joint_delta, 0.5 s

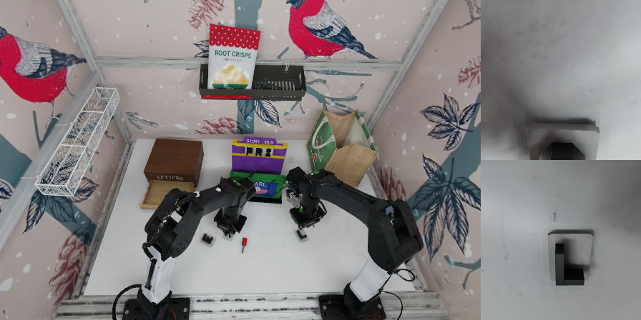R joints 27 99 71 -69 0 5, 246 -182 82, -13 -5 -99, 37 -93 0, 22. L joints -41 115 79 -61 1 -14, 252 85 26, -14 7 -99, -44 -90 -1, 23. Camera -128 72 919, 63 -3 -78, -2 -100 2

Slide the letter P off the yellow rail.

R500500500500500500501 L501502503499500501516
